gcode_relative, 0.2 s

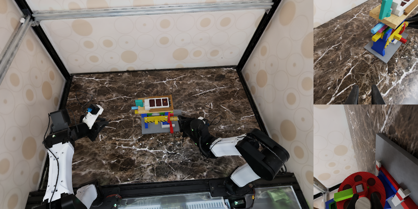R 333 -107 85, 85 35 -39, -44 6 -90, 15. L 278 253 201, 57 -63 -53, -74 -67 0, 19. Camera -113 46 927, 54 -4 -84, -7 -100 0

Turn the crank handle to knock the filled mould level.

T1 G91 G1 X-2.5 Y2.5 Z2.5 A-0.3 B0.6 C0.9 S13.1
T2 G91 G1 X0.0 Y0.0 Z0.0 A0.0 B0.0 C0.0 S18.9
